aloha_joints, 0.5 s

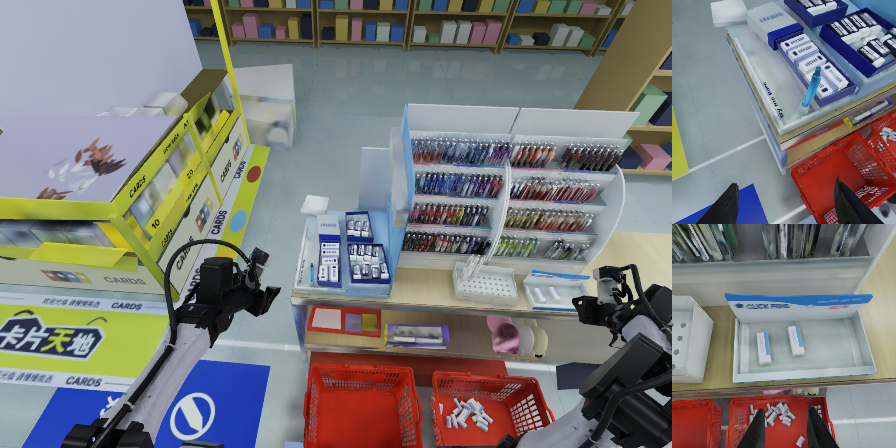R joints -52 104 72 -19 -30 -32, 353 -618 122, 73 -11 -68, -15 -99 0, 24. L joints -6 76 54 -20 20 17, 372 214 187, 67 -41 -62, -53 -85 0, 58. Camera -62 42 892, 68 -1 -74, -1 -100 0
[-0.105, 1.324, 0.945, -0.346, 0.354, 0.296, 0.63, -0.900, 1.821, 1.250, -0.333, -0.519, -0.561, 0.27]

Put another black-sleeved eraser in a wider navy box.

done
